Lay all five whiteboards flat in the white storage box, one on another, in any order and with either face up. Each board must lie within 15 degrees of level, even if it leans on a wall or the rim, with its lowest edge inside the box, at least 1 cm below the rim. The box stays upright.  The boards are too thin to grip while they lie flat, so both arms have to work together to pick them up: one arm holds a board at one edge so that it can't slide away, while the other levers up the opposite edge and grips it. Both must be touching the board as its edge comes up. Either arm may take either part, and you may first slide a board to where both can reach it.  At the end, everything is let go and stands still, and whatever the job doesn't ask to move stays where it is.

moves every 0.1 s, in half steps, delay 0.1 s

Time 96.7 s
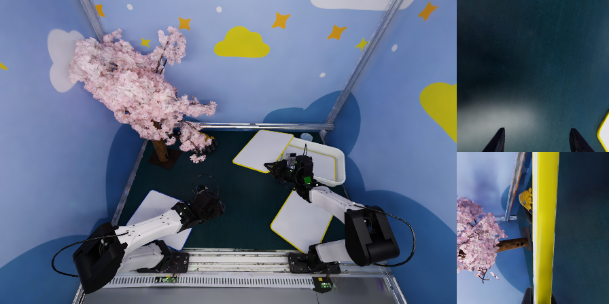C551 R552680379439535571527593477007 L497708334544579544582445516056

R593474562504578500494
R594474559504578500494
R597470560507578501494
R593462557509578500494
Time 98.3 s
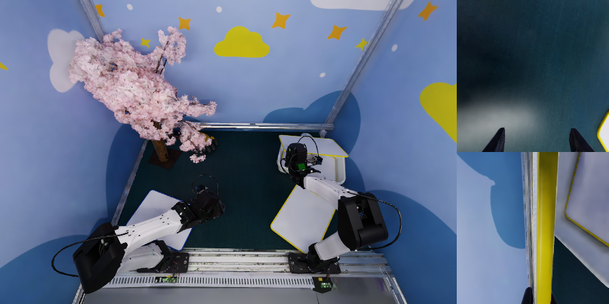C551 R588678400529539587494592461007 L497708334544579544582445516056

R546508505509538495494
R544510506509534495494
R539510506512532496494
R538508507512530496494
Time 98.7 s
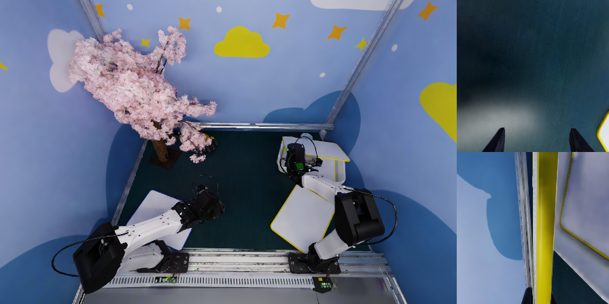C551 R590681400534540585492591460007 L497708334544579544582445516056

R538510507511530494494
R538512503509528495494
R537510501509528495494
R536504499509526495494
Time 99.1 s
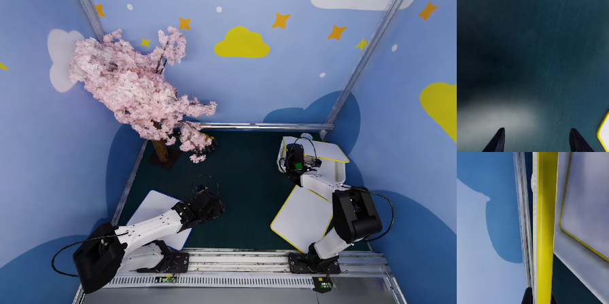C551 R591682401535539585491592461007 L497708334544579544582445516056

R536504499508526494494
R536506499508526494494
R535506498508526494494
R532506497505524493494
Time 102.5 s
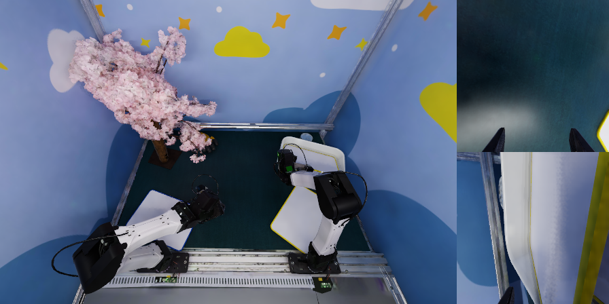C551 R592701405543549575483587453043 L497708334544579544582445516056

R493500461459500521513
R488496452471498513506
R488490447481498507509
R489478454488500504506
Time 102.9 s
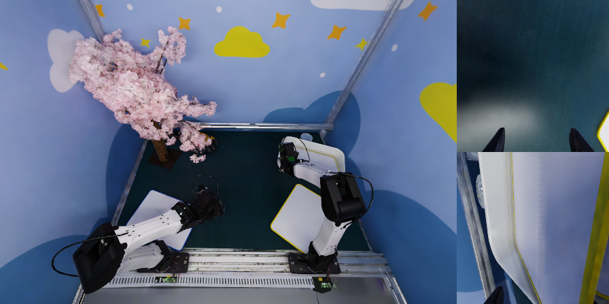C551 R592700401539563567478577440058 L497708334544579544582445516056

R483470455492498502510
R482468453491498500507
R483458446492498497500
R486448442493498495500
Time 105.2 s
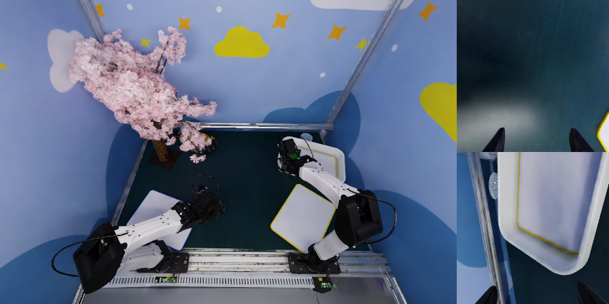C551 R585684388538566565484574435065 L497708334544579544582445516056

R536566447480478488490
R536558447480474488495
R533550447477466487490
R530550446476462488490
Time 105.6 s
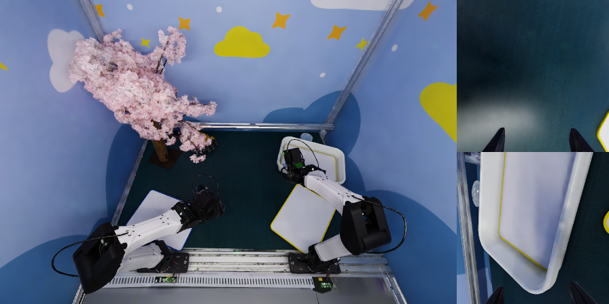C551 R592692379538569562492569428052 L497708334544579544582445516056

R524546451476464488494
R526546446476462488490
R526548441473460487490
R523546445474464489495
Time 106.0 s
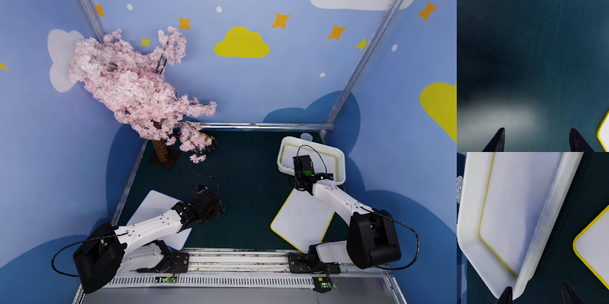C551 R599697370534574559508560420036 L497708334544579544582445516056

R524544442473462487490
R526548437468460487490
R524548438471464488494
R525548435468462487490
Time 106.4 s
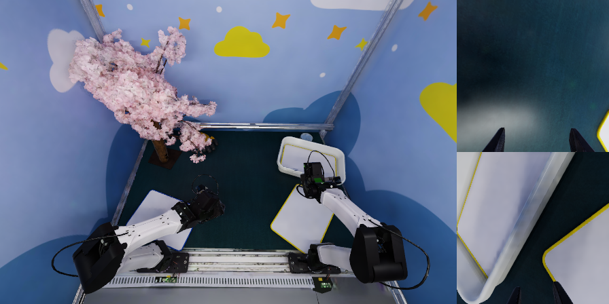C551 R606700361532577555522551417026 L497708334544579544582445516056

R525550431466458486490
R523548436469464489495
R523548432468462490492
R524550429467458488492
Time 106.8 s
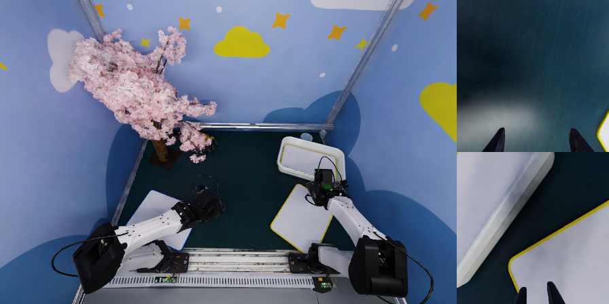C551 R611703353531580551534541415014 L497708334544579544582445516056

R520546435470462491500
R521548433468460490493
R520548431466456491493
R518546439469462493500
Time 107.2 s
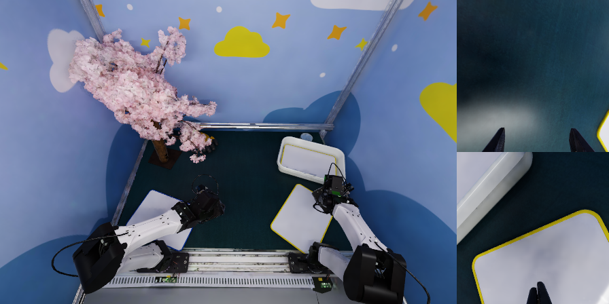C551 R619707343530585544549526417000 L497708334544579544582445516056

R518546434469460493500
R519548433469456492500
R516544440472460494500
R517546437471458492500
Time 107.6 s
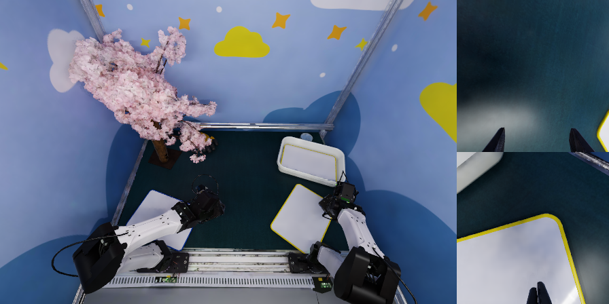C551 R626711332531588536560511420000 L497708334544579544582445516056

R516546440472456494500
R513546443475460495500
R509546452478464496500
R502546465481466499500
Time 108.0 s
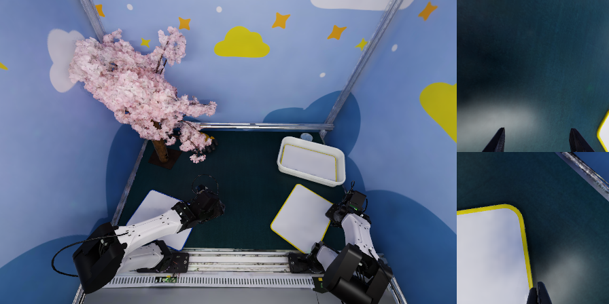C551 R631715323532590529569498428000 L497708334544579544582445516056

R499540476487470500500
R494540489494478501500
R488542499497482504500
R487544505501488506500
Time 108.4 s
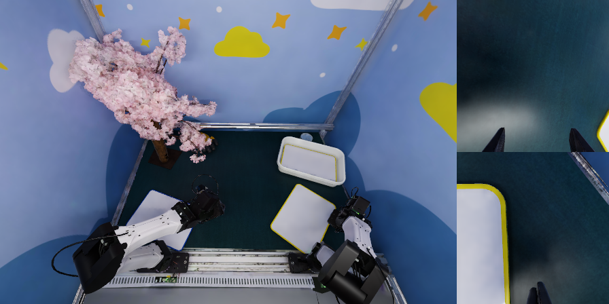C551 R632719319532591526576492435000 L497708334544579544582445516056

R488534506501492506500
R488530506503494505500
R486530503502494508500
R484536499500494509500
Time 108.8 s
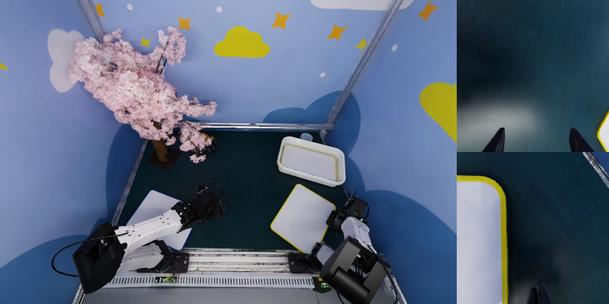C551 R632721320532591526576492436000 L497708334544579544582445516056

R483538498500494509500
R481532499500494509500
R484524499502494508500
R484522499502496508500
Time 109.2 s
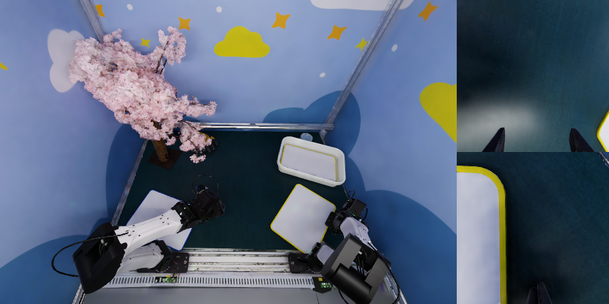C551 R632724319531591526577492436000 L497708334544579544582445516056

R484522499500496509500
R482522500500496509500
R481522499500496509500
R482520496500496509500
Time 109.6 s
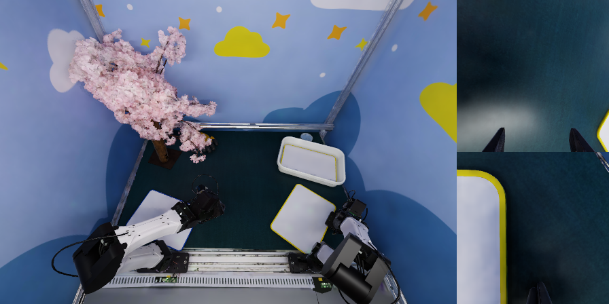C551 R633724320532591527577492436000 L497708334544579544582445516056

R481520494498496510500
R480520492496496509500
R481520490496496509500
R481518490496498509500
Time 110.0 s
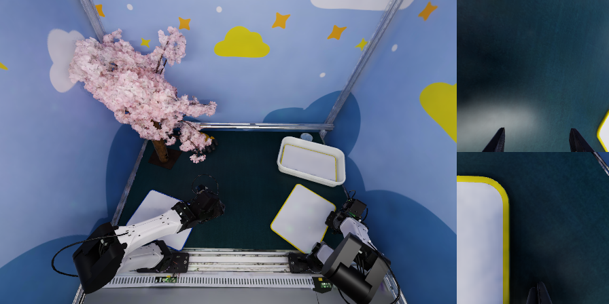C551 R633724321532590529577493437000 L497708334544579544582445516056

R483516489496498509500
R481516490496498509500
R481516490496498509500
R480500497497498508500
R479484502499496507500
R471486506498496510500
R466488513500496509500
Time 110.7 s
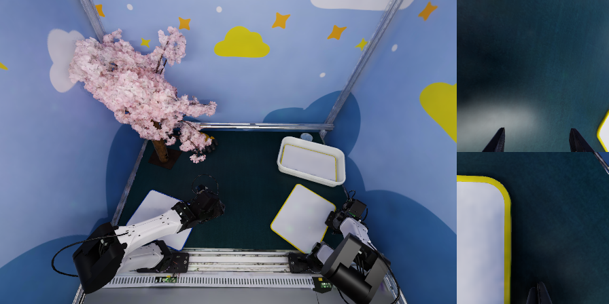C551 R631724321530591529579494438000 L497708334544579544582445516056

R467490519502498508500
R469490523504498507500
R468490526503498505500
R466490529503498505500
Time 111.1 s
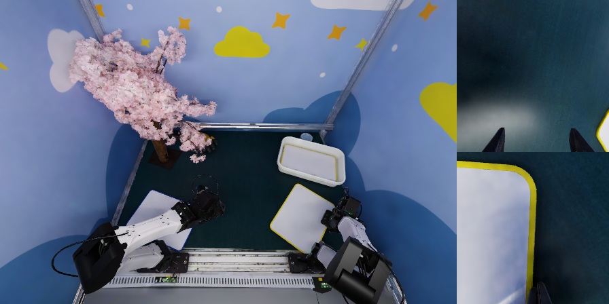C551 R626724324526592530581496442000 L497708334544579544582445516056

R455490539502496504500
R446490548502496504500
R438490555501496502500
R436492558504498503500
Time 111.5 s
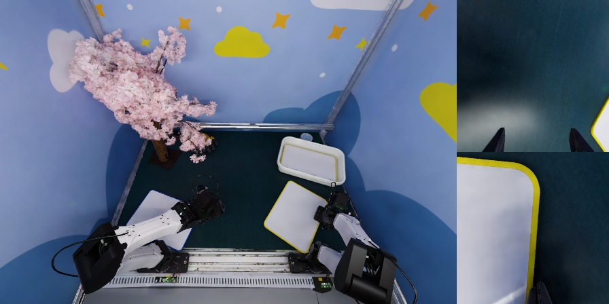C551 R617724330523592531586496449000 L497708334544579544582445516056

R456492545
R455490548505502502500
R449490554505498502500
R453490549504496503500
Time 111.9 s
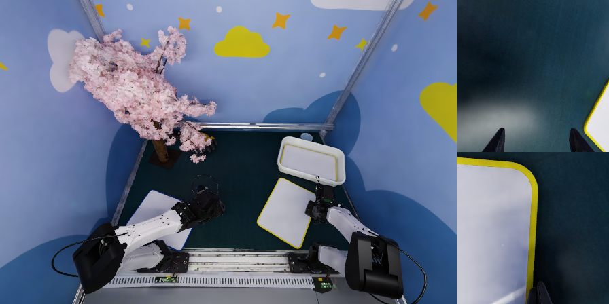C551 R610724336523592532587495452000 L497708334544579544582445516056

R451490553506496503500
R444488556506494503500
R450488551506494503500
R446488556506492503500
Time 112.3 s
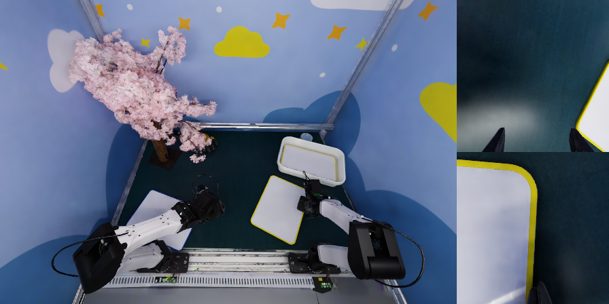C551 R602724342521592532590494458000 L497708334544579544582445516056

R500500500500500500500
R500500500
R508500489
R504500491
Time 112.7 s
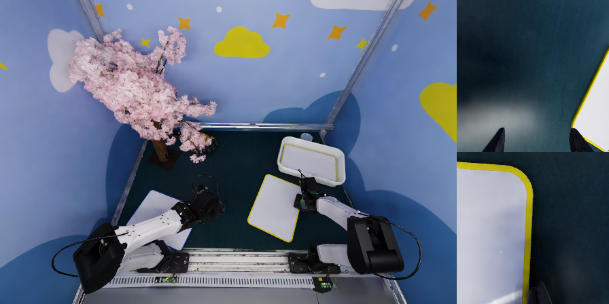C551 R600724344519592534591496459000 L497708334544579544582445516056

R504500491
R504500491
R496498500497500499500
R487496509499498498500
R469490527500496500500
R453484545503494501500
R435484561504490503500
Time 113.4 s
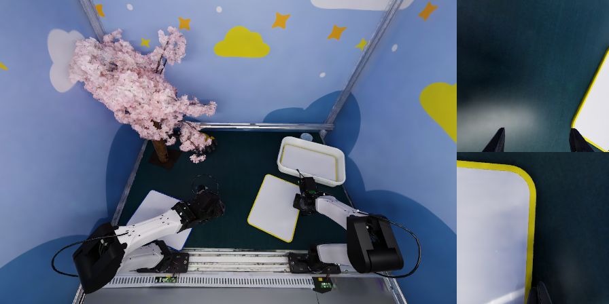C551 R598724345520592533592494461000 L497708334544579544582445516056

R426484570506486503500
R443484559507490505500
R441484560509488504500
R436484563509486504500
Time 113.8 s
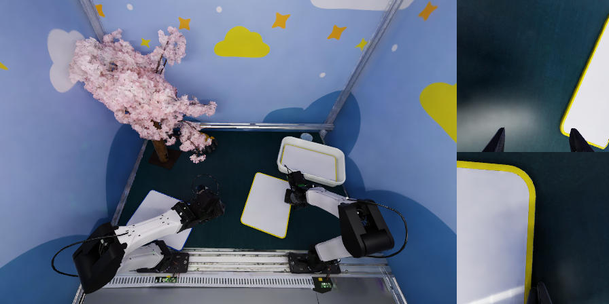C551 R588724352516593533595494470000 L497708334544579544582445516056

R443484559508488503500
R435484561509486504500
R430484564511484503500
R439484557510488502500
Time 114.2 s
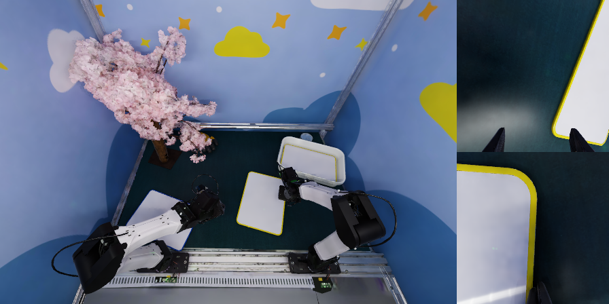C551 R581724357513593534597494477000 L497708334544579544582445516056

R432484560511484503500
R429484562508482503500
R439484557508486503500
R430484557508482503500
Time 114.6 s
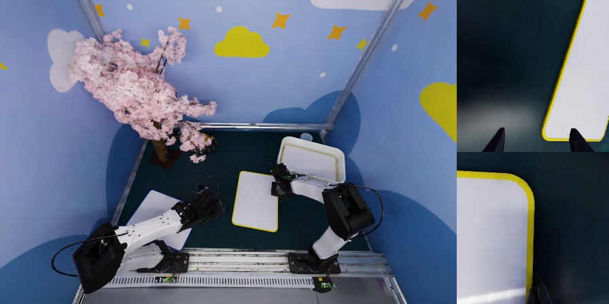C551 R571724365510593535599495486000 L497708334544579544582445516056

R427484554508478503500
R436484549508480503500
R428484551508478503500
R421486552507476501500
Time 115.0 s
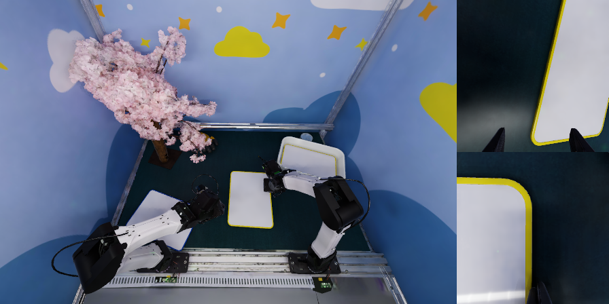C551 R563724369506593537600496495000 L497708334544579544582445516056

R430486548507480501500
R423486547508478503500
R421486543505476502500
R433486540505480502500
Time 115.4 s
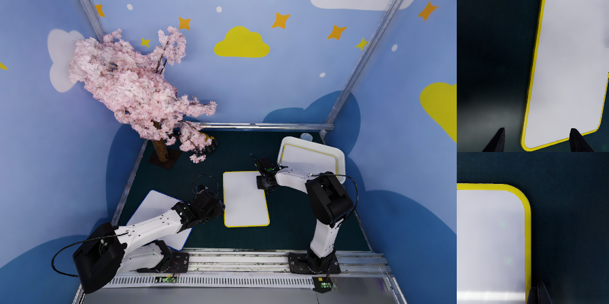C551 R554724374503593537600496504000 L497708334544579544582445516056

R424486540505476502500
R424488535505476502500
R436486533505480502500
R442486528505482502500
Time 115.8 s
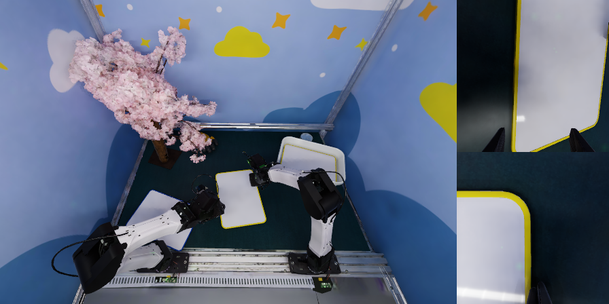C551 R545724379498593538599496515000 L497708334544579544582445516056

R449486524505484502500
R460486523505488502500
R467488519505492502500
R493488513504498498500
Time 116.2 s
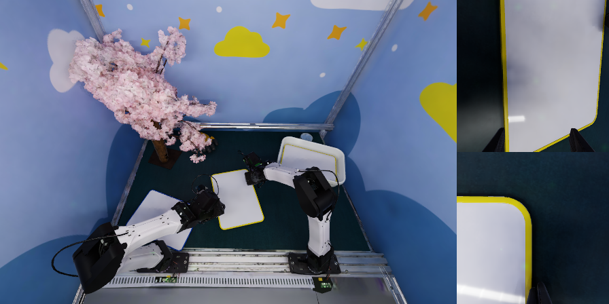C551 R540724380496593538598496521000 L497708334544579544582445516056

R508488511504502495500
R513488511504502495500
R512464514504502495500
R515440515504502495500
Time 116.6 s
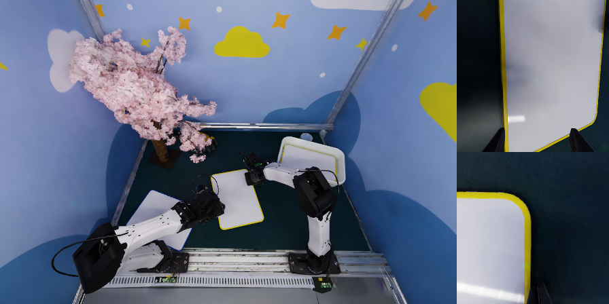C551 R540724380496593536598496521000 L497708334544579544582445516056

R513440516505502497500
R506444520511502499500
R498450522512500501500
R496456522512500501500
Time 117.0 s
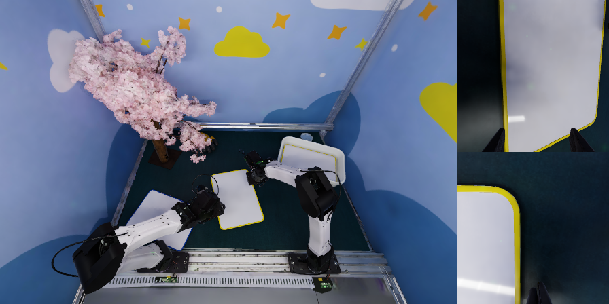C551 R543722379499594533598494521000 L497708334544579544582445516056

R494458523512500501500
R493456526514500502500
R492460524514500502500
R495472516510500502500
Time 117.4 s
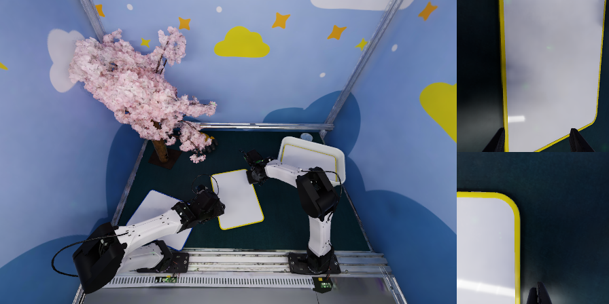C551 R542718380499593536598493521000 L497708334544579544582445516056

R497486511505500502500
R497498504
hold
hold
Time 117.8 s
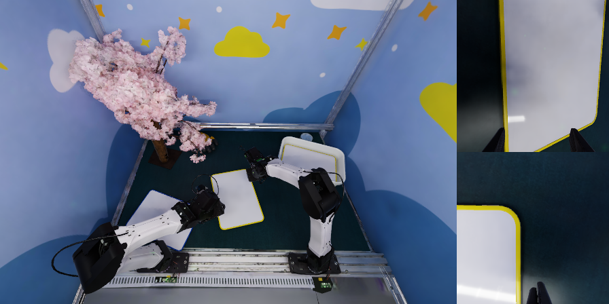C551 R542716382498592538598493521000 L497708334544579544582445516056

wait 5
R499504498
R501504497
R500498491503502501514 L506518477
R500492482506504503511 L513534451500496500500
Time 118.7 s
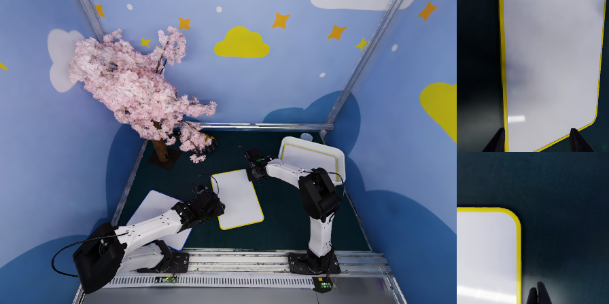C551 R542716382498592539598493521002 L497708334544579544582445516056

R500486475510504506508 L516550431
R500482478510504506500 L504542451498490501500
R493480461522508511522 L497534486502486499500
R492482441533512516522 L494530510503486496500
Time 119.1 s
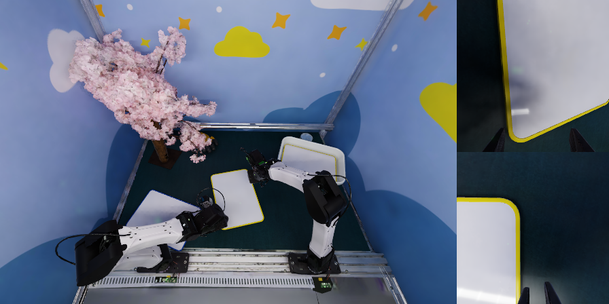C551 R543714378496590544598495519021 L501714323544579542583446514056

R493490447527512513512 L493532508502490499500
R486482456534514518523 L490538503499494503500
R485480463544518524523 L491536500
R494490436547522525535 L488532499
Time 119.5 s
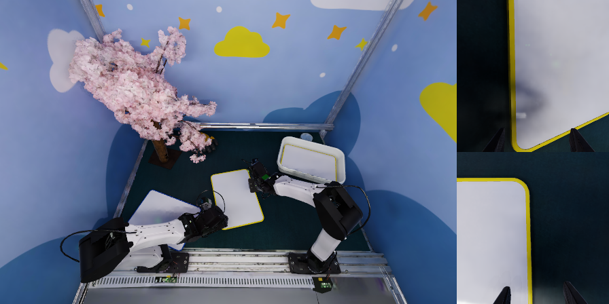C551 R542714366493583556599498516055 L500718324543579543582446517056

R488486430551522528523 L488524499
R485480440555524532530 L491516500
R488480443556526534518 L490516498
R494478471544524529510 L489516497
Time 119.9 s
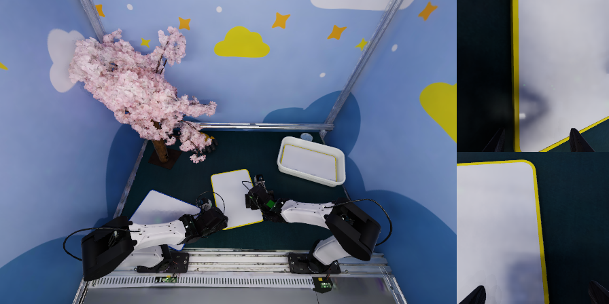C551 R541716352489570570599503513091 L500719324544579544582445517056

R497480472543524530500 L487516498
R498480470543526531500 L487516498498498505500
R503490462537522524500 L487516496497500506500
R504502469532520522500 L488516495497500506500
